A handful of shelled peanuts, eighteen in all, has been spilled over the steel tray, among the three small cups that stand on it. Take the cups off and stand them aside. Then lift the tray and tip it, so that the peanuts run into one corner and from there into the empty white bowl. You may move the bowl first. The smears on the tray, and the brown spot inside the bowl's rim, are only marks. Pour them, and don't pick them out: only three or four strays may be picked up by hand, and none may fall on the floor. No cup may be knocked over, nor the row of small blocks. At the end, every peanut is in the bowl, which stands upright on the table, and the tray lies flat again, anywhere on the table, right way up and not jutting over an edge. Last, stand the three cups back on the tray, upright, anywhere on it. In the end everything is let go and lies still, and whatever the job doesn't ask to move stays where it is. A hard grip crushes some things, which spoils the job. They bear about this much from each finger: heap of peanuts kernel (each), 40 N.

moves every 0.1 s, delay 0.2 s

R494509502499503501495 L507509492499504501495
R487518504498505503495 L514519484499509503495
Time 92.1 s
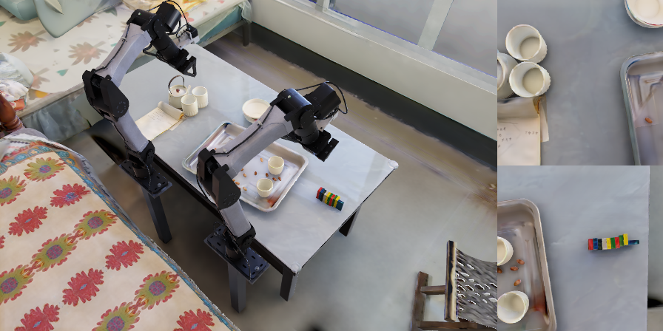C550 R549706437530589536573503432092 L449705528533589532573497431092

R481525506498508503500 L520527477499512504500
R480523505499511502500 L521525475501514504500
R482519503500513500500 L519520477503512502500
R484519503500515500500 L519519478503512502500
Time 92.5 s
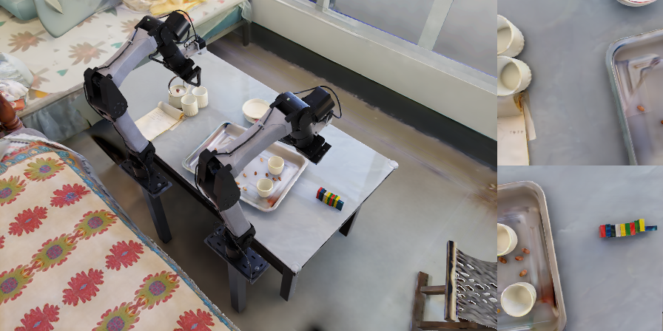C550 R544715439524592531572504431088 L454714523532592524565497424088

R484521504499515500500 L519521478503512502500
R485522504499515500500 L520521479502511502500
R485522504499516500500 L520522479502511502500
R485522503499517500500 L520522480502511502500
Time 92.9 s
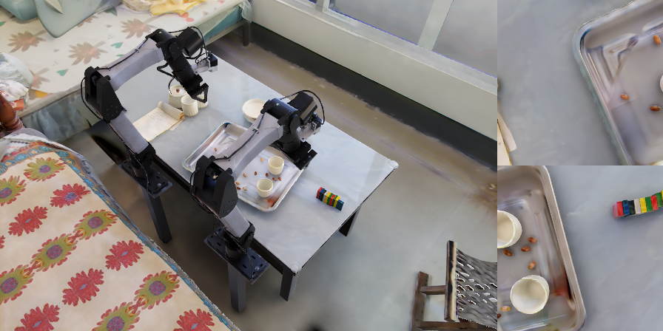C550 R537724441523594525566504425088 L461723513531593517552499414088

R485522504499516500500 L520523480502511503500
R485523503499516500500 L521525480501511503500
R484523503499516500500 L522527480501511503500
R484524504499516500500 L522530480500511504500
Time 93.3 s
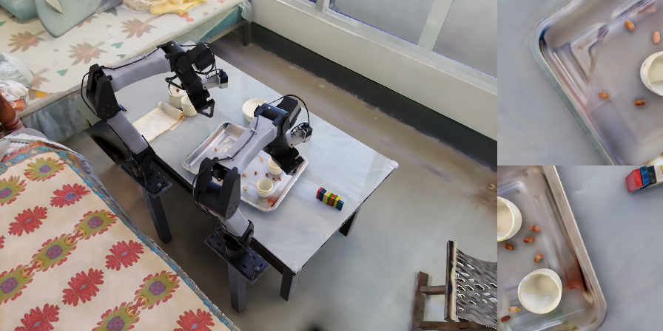C550 R530734443522596519557503418088 L468731505530595512538500407088

R484524504499516501500 L522531479500511505500
R485526504499516501500 L522529480500511504500
R486526504498515501500 L521528481500511504500
R491520502498513501500 L514520487500507503500
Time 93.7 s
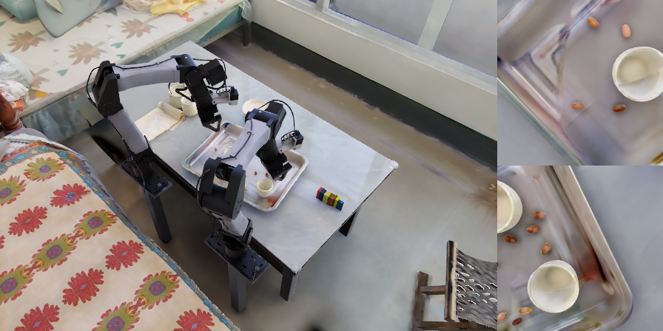C550 R523742445521597515548503412088 L475741497527596507523500403088

R494516502498511500500 L512517489500506503500
R495514501498510500500 L510515490500506503500
R493514500497508500500 L509516490500506503500
R494513499496507500500 L507516490500506503500
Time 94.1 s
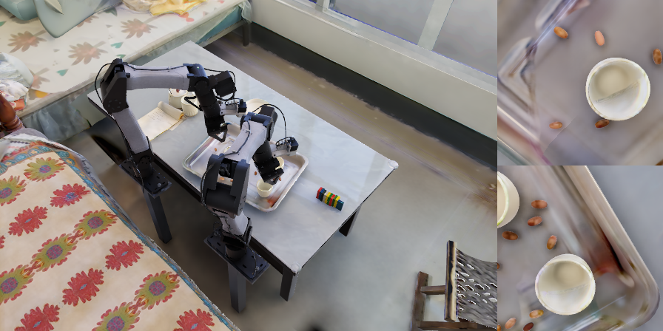C550 R518749446519597512539503408088 L480747492525597504514500401088

R496511498497507499500 L505514492500505503500
R497509497497506499500 L503511493500505503500
R497509496497505499500 L503511493500505503500
R498508496496504499500 L502510493500505503500
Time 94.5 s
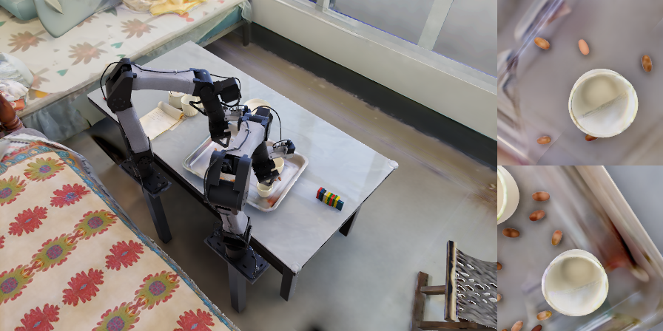C550 R516753448518598510534503406088 L483751489524597502509500400088

R498509495496504499500 L502511493500505503500
R498508495496504499500 L501510493500504503500
R499506494496503499500 L499509495500503503500
R500504494496502498500 L498507496500502503500
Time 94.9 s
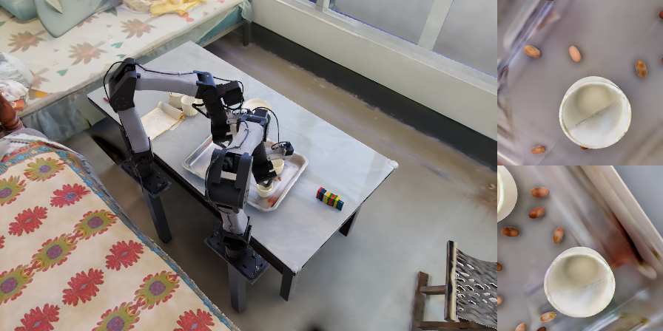C550 R515755448517598509531503405088 L485753487523597501506500400088

R501503494496502498500 L496506497500502503500
R501503493496501498500 L496505498500502503500
R501503493496501498500 L496505498500502503500
R501502493496501498500 L496505498500502503500
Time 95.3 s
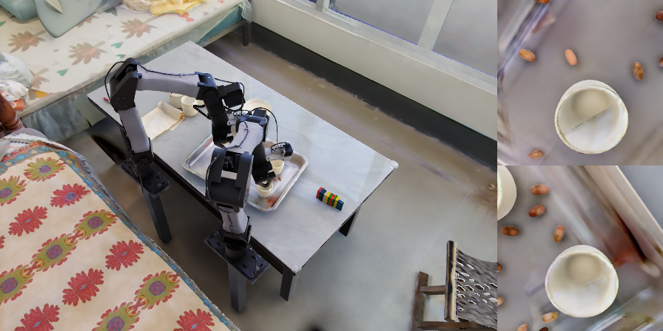C550 R514755448517598509530503405088 L486753487523597501505500400088

R501502494497501499500 L496505498500501503500
R501501495 L496503498
R501501495 L497502499
R500500496 L497501500
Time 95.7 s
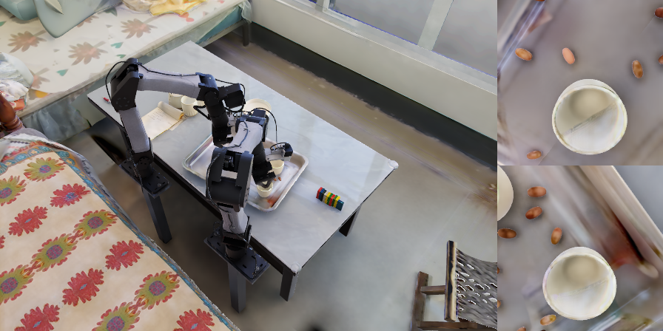C550 R514756448519598508529502404088 L486754486522598501504500400088

R500500497 L497501500
R500500497 L497501500
R500500497 L498500500
R499500497
R499500497
hold
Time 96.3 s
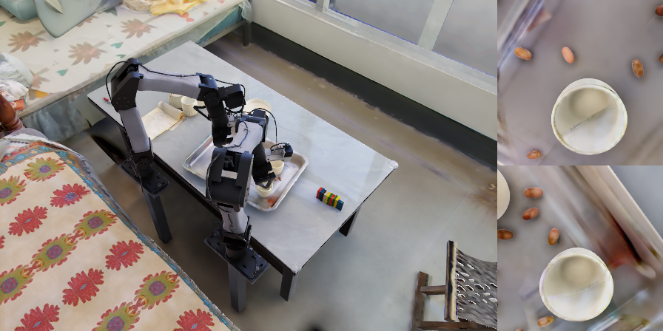C550 R514756448519598507529501404088 L485754486521598501504500400088

hold
hold
hold
hold
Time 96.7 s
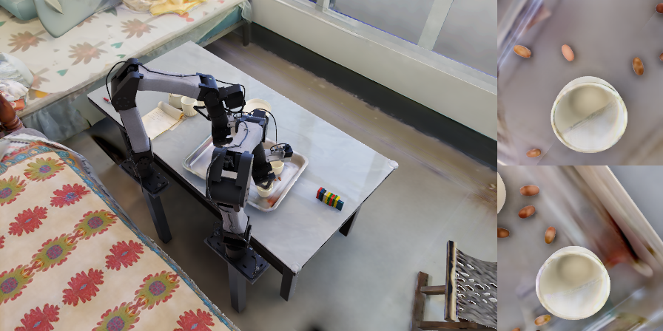C550 R514756447519598506529500404088 L485755486521598501504500400088

hold
R500508501 L502509500
R501517501 L502517499
R502528503 L504529499
R505530510503499499500 L509532500
R507529514505500499500 L514528502501500496500
R508524517506500498500 L516522503501500494500
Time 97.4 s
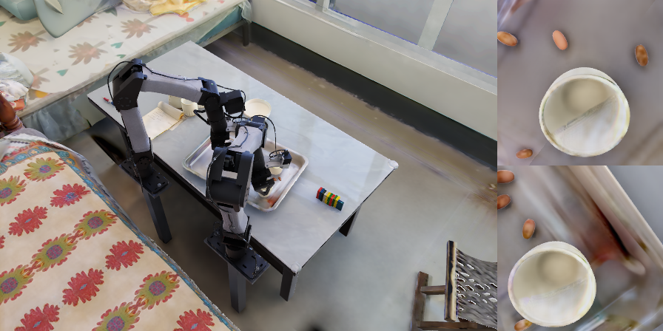C550 R513762444518598502529496404088 L483761485516599500503499400088

R509518518506499498500 L517516503501499493500
R508515516505499498500 L515513503501499494500
R508514514504499499500 L514511503501499494500
R507511513505498499500 L513509502501499495500
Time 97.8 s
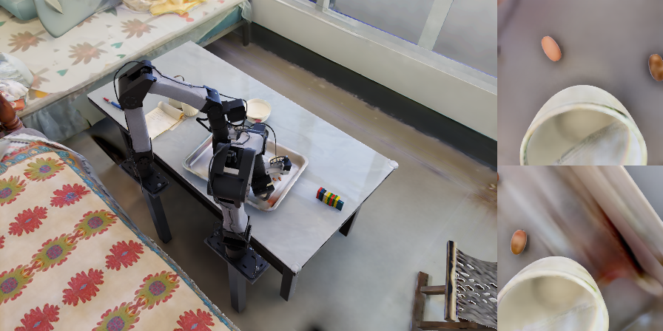C550 R514770444518598502528497404088 L484769485516599500503499400088

R507510513505498499500 L511508501501499495500
R506510512504498499500 L511508501501499496500
R506510512504498499500 L509509502500499496500
R505509511503499499500 L509507502500498497500
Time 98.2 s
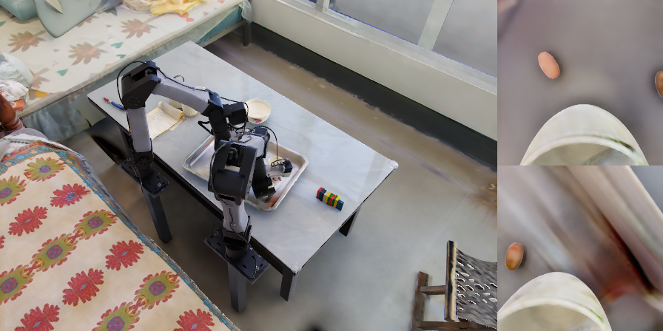C550 R515773445518598503528498404088 L486772485517598500502500400088

R505505510504499499500 L507505502500498497500
R504503510503499499500 L507501502500498496500
R504502509503499499500 L507500502500498496500
R504501509503499499500 L506500502500498497500
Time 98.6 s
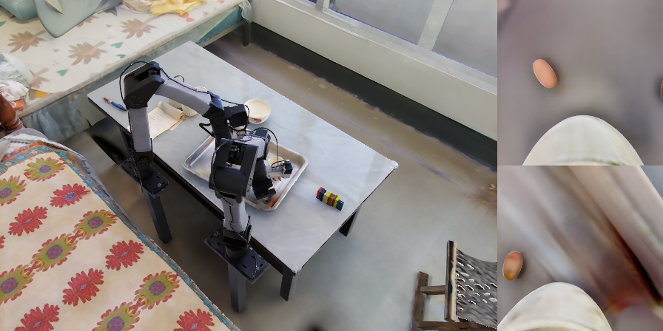C550 R516775446518598503528498404088 L486775485517598500502500400088

R504501509503499499500 L506500502500498497500
R503501507 L505500501500499497500
R503501505 L503500501
R502500503
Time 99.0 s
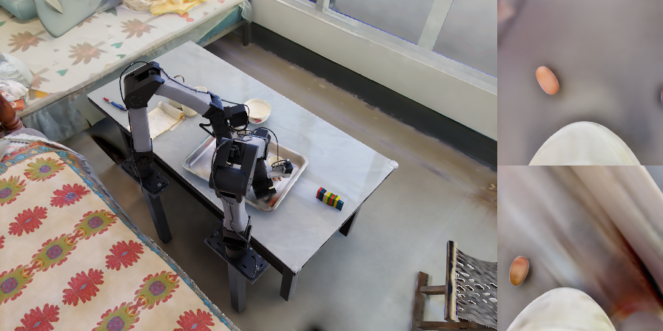C550 R516776447519598505529499404088 L487775485519598501503500400088

hold
hold
hold
hold
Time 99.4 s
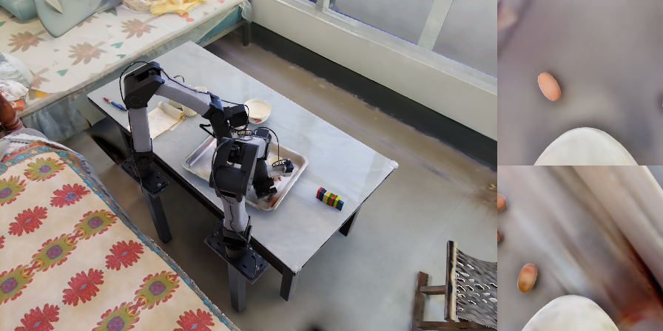C550 R517776448519598506529500404088 L488775486520598501503500400088

R499500500500500500460 L500499500500500500460
R499500500500500500460 L500499500500500500460
R500500500500500500460 L500499500500500500460
R500500500500500500460 L500499500500500500460
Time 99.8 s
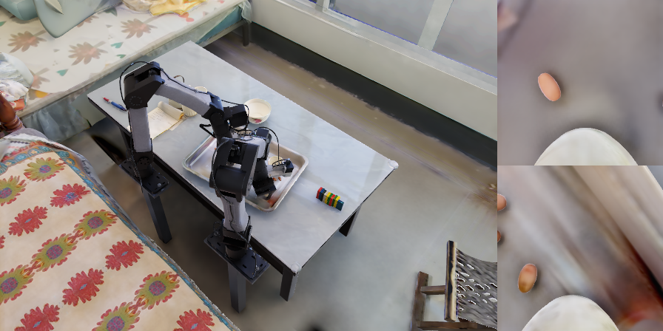C550 R517776448519598506529500404062 L488775486520598501503500400062

R499500500500500500460 L500499500500500500460
R499500500500500500460 L500499500500500500460
R499489500 L499485500
R499477500 L499471500
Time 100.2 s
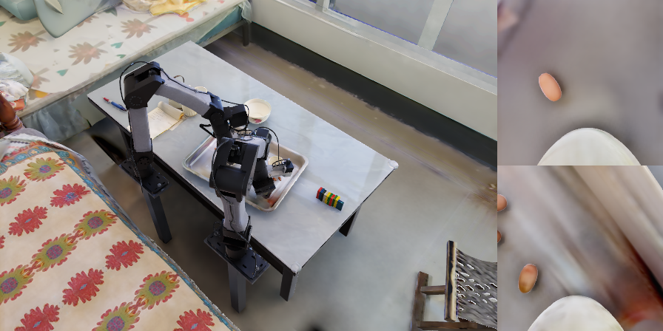C550 R517776448519598506529500404055 L488775486520598501503500400057

R501460498 L496451504500498500490
R503443499501501500490 L495433508501497498490
R510446491501502500490 L485442518501495497490
R516458479499503500490 L472461526500494499490
R518473470497503501490 L463481529499494503490
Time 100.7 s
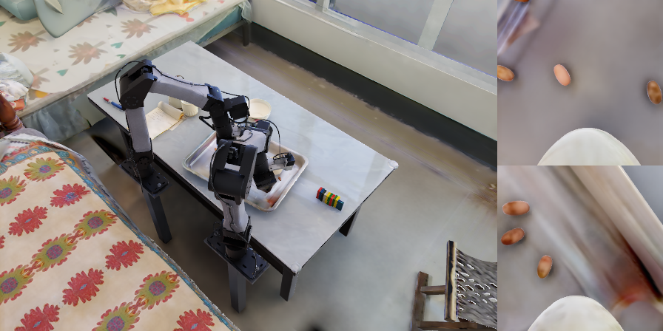C550 R518766450520598508529502404055 L488763487522598502505501400057

R520482468497502502490 L463491528499496503490
R523485473499501501490 L464494526499498502490
R524488475 L465495525499499501490
R523490477501499501490 L467494525499499500490
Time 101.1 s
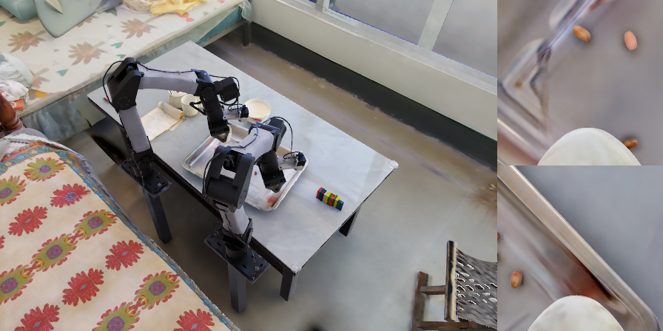C550 R526760442520598504522499402055 L479757499521598505517502401057

R522492477 L468494525499500499490
R522493477502498502490 L468495524499500499490
R522496478502498502490 L468495525499500499490
R522499480503498501490 L469496524499500499490
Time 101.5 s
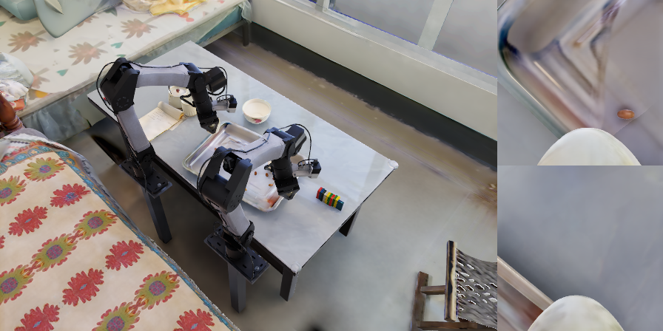C550 R536758433521598502517498401055 L469757511519598507524502403057

R522501483503497500490 L471496523499500498490
R517513489503497500490 L476508519
R513524496503496500490 L481520514498503498490
R509531501504496500490 L487528510498504499490
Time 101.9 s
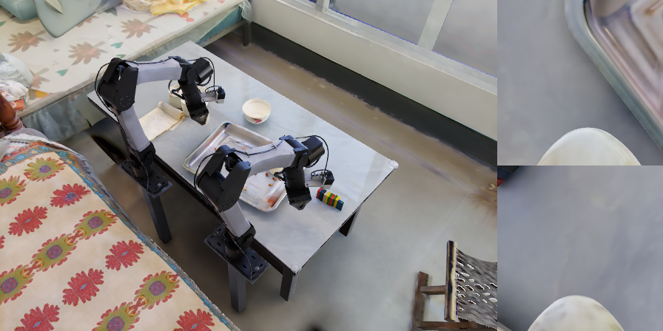C550 R544759424519598500514497401055 L458757521518598508532502405057

R507521505504497500490 L497520508499505498490
R508515508505498498490 L504519506501505497490
R508511510506498497490 L507517504501505496490
R505514508505499498490 L506519502500504496490
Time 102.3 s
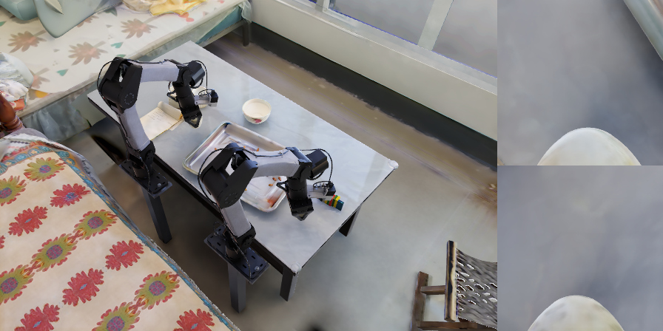C550 R545768421516599499515496401055 L452764524516599506532500405057

R503514507504499499490 L506518502500503497490
R504511508504499499490 L506515503500502497490
R504509508505499499490 L505512503501502497490
R504507507504499499490 L505511503500502497490
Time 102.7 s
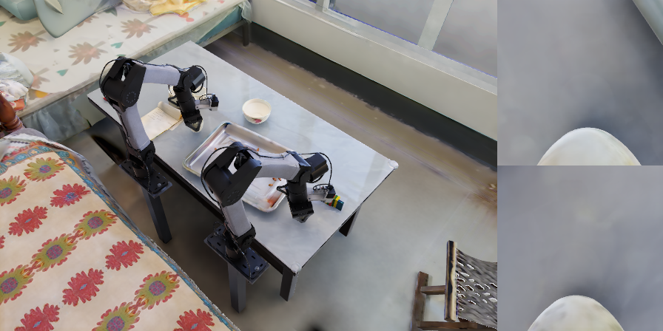C550 R546772421517598500516497401055 L452770524517598506531500405057

R503507507504499499490 L504510502500502497490
R502507506504500499490 L504510501500502498490
R502507506504500499490 L504510501499502498490
R502505506504500499490 L504507500499502498490
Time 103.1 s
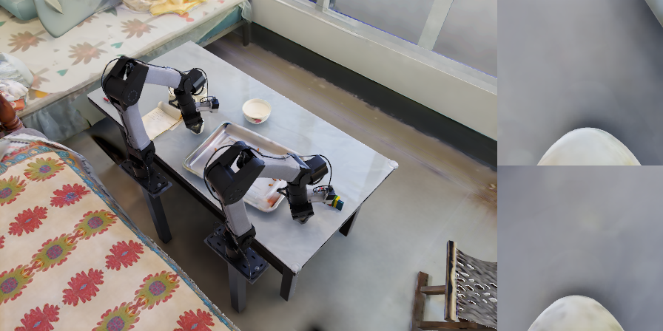C550 R546775422518598500516497401055 L452773525517598507531501405057

R502502506504500500490 L504505500499502498490
R501501505503500500490 L503503500499502498490
R500501505503499500490 L503502499499502498490
R500501505503500500490 L503502499499502498490
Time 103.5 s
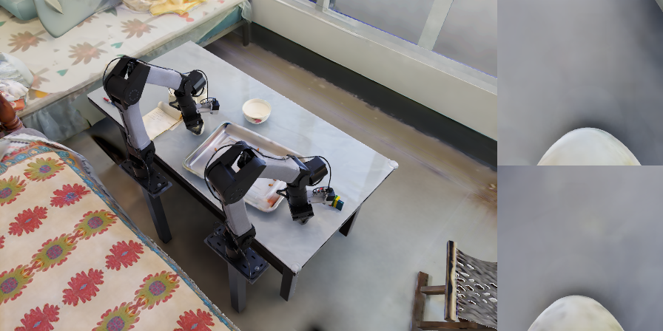C550 R547776422519598501516498401055 L453775525518598507531501405057

R500501505503500501490 L503502499499502498490
R500501504 L502502499
R499501503 L501502499
R499501502
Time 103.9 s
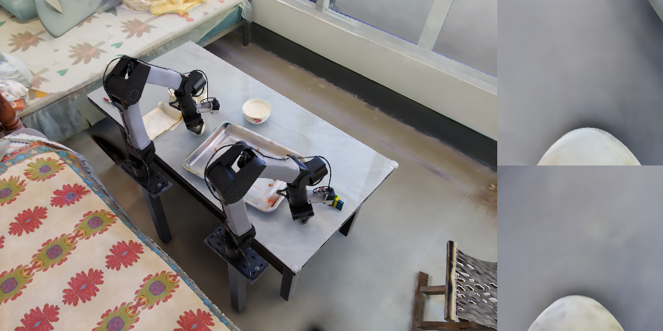C550 R547776422519598502516499401055 L453775525519598507530501405057

R499501501
hold
hold
R499501501500499500533 L500500500500500500532
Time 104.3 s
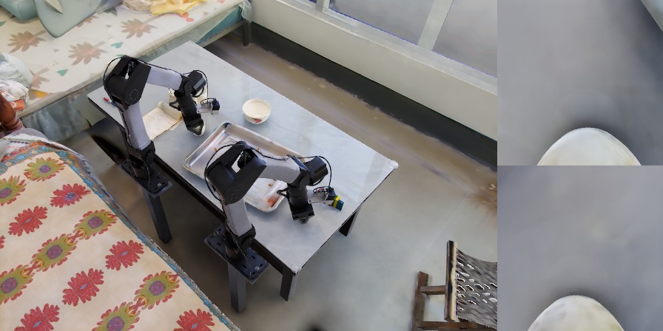C550 R547776423519598503516500401055 L453775525520598506529500404057

R499501501500499500533 L500500500500500500531
R499501500500499500527 L500500500500500500526
hold
R501498499
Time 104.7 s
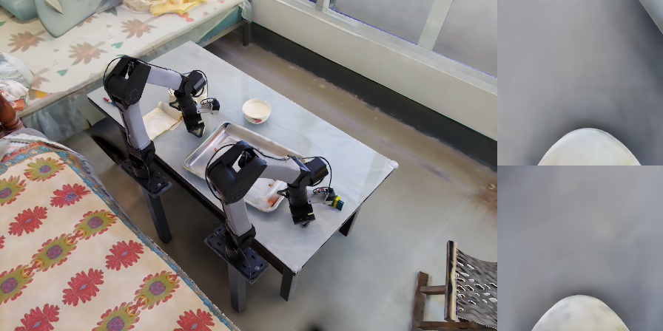C550 R546777423518598504516501401086 L454775525520598506529500404087

R501498499
R501498499
R499483499 L497484499
R498468498 L495468498
R495449503500495498500 L495455496500495497500
R491436508500490499500 L497444495501490494500
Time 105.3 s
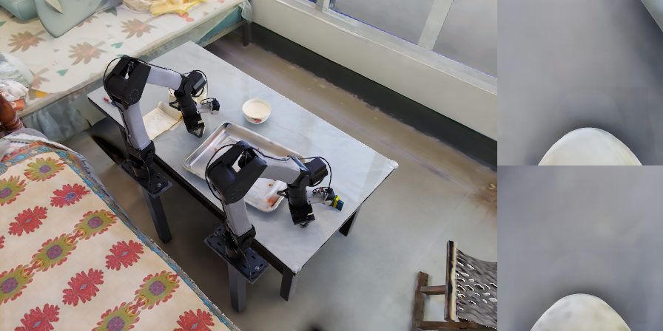C550 R546776423518598504517501401086 L453775525519598505529499404087

R483448519498485500500 L497452488500485491500
R475466525497482503500 L498464481497482491500
R473483522495483504500 L498476479496482492500
R477490524496484503500 L499486475495481492500
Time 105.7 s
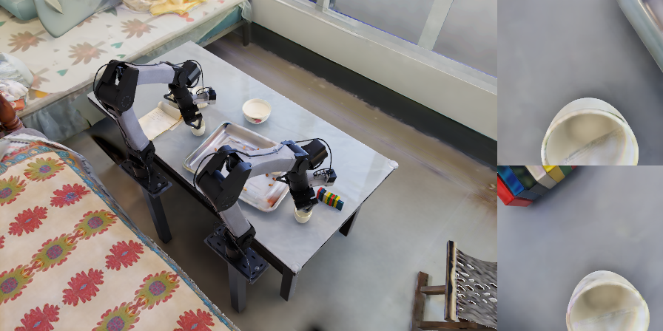C550 R546760430522597510527503404086 L452762524525596509536500407087

R481493530497484502500 L499493471495480491500
R484495531497485502500 L501495473496482491500
R486494534498485501500 L504495475497482490500
R486493536499484501500 L506495478498480489500
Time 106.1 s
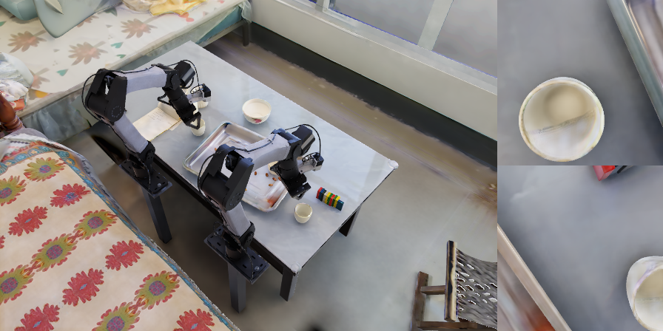C550 R538758439518598511546502411086 L451759518530595511551493414087

R486493534499485500500 L507496481499481489500
R485494537499484500500 L509495483500480488500
R486494537499484500500 L509495486501480488500
R487494536500485500500 L508495487501481489500
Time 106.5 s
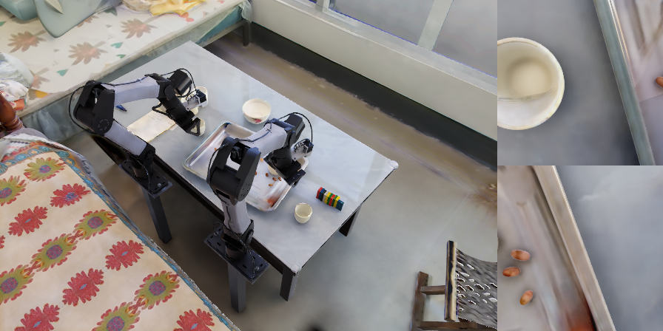C550 R533758451515598513561501420086 L451760509535593512563486424087

R492494525500490500500 L506494495502484492500
R493494521500491500500 L505493499503485493500
R494495520500492501500 L504494501503486494500
R493495521500492501500 L503495500504487494500
